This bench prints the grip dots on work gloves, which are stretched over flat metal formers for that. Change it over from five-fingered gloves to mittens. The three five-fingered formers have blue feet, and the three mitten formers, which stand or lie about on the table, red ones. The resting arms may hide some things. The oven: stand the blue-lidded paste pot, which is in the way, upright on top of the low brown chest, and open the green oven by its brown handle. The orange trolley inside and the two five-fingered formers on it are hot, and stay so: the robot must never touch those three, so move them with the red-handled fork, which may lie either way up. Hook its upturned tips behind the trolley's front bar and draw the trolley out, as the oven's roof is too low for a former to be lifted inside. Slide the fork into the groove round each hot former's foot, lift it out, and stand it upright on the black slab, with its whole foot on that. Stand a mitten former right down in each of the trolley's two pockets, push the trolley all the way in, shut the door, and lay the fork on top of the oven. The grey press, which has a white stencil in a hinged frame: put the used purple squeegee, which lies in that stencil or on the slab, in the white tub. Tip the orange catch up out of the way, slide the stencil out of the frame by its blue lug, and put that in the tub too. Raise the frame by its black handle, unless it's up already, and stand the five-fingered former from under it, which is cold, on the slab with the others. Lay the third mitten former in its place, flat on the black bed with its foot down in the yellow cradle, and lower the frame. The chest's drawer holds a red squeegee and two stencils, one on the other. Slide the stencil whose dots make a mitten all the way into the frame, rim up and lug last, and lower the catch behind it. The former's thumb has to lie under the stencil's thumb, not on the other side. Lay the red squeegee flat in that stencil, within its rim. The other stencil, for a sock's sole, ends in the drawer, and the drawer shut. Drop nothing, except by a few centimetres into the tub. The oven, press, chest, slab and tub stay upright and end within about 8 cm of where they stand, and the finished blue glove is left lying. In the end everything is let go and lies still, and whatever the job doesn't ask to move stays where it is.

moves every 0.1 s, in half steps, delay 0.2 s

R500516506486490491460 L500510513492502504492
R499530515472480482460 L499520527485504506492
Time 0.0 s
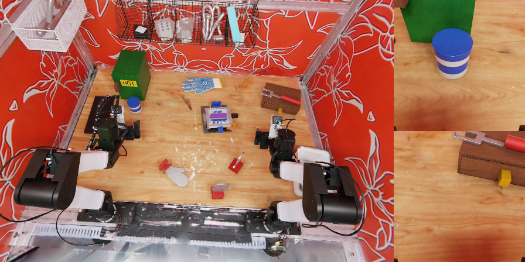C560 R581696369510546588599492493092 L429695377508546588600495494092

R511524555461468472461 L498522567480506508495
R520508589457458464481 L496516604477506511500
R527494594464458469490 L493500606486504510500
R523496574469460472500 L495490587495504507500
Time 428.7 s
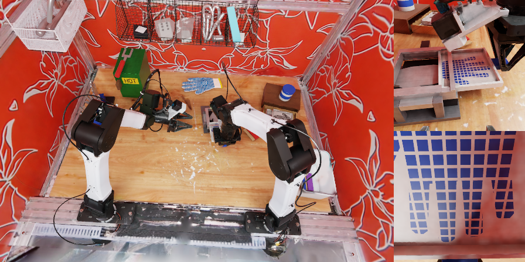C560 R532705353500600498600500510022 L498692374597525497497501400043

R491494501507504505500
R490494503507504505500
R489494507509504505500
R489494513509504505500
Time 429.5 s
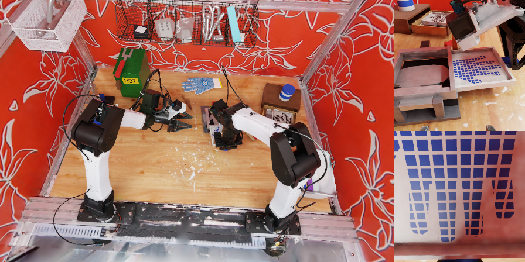C560 R532705349501600497599500510022 L498692374597525497497501400043

R493502521506504502500
R493502521506504502500
R493502521506504502500
R493502521506504502500
R493502521506504502500
R493502521506504500500
R493502521506504500500
R493502521506504502500
R493502521506504502500
R493502521506504502500
R493502521506504502500
R493502521506504502490
R491502520506504502490
R492502518506504502490
R495502515
R496502511
R496500482501506503490
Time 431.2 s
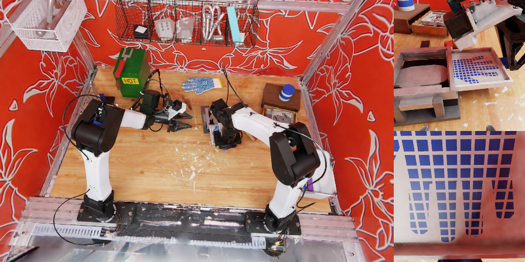C560 R532705350500600499600500509022 L498692374597525497497501400043

R495498452501508504490
R506476434496506501490
R514450429491502497490
R548428436489500496490
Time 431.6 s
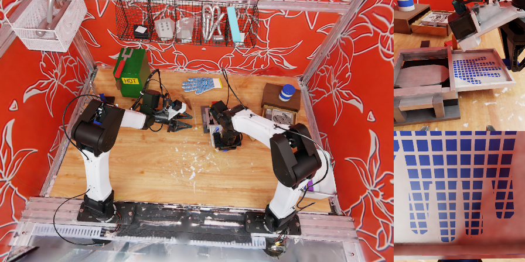C560 R532705349500600500600500508022 L498692374597525497497501400043

R581418431486498497490
R619418425484500499490
R646426419482500498490
R656444410478498497490
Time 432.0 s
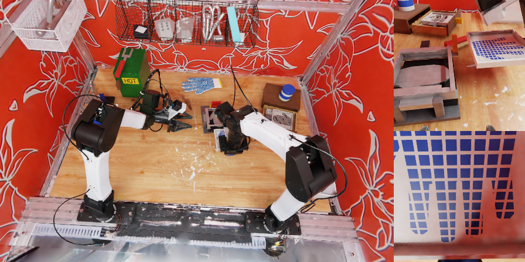C560 R538695339500600497600500506022 L498692374597525497497501400043

R653454407477492498490
R652462409477490498490
R653468411479488499490
R654474416482490498490
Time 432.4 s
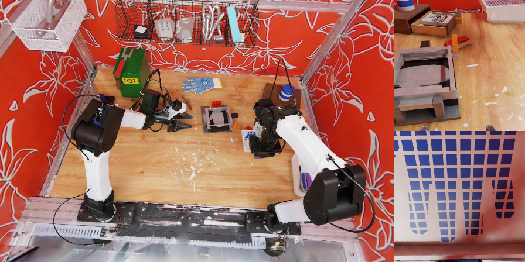C560 R563684330499600492600501498021 L498692374597525497497501400043

R653480418482488498490
R652488421482490498490
R652492428484492499490
R634500443487496500490
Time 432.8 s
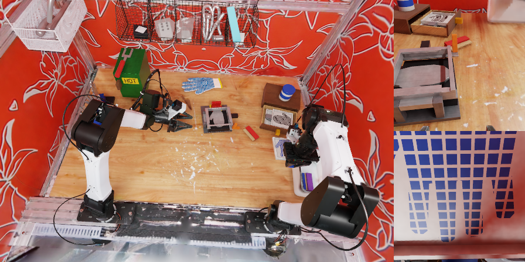C560 R589680319498599486599500489022 L498692374597525497497501400043

R616508453489498501490
R573510466491496501490
R544510477496494501490
R519504488497494501490
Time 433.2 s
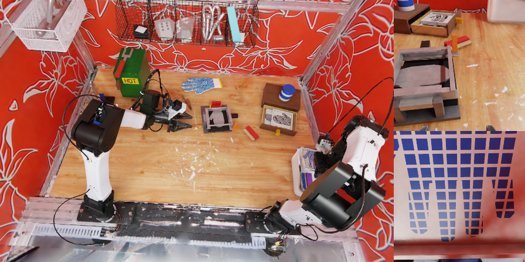C560 R611681310497598480598499481022 L498692374597525497497501400043

R508502494497494501490
R506502496
R503500497
hold
